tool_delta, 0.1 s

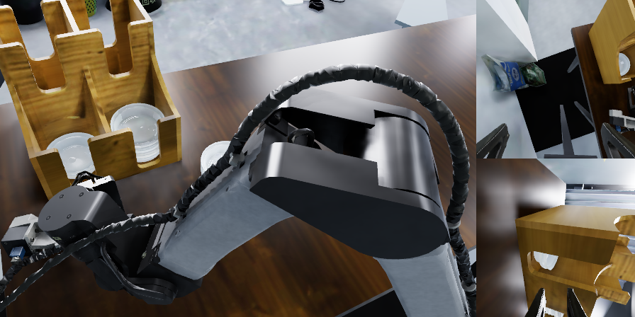R -175 488 362, -46 30 84, -18 -95 25, 23. L -421 240 280, -13 87 47, 98 3 21, 93. Camera 554, 7 75 66, 99 -10 0

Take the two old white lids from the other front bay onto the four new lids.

R500507508498499504499
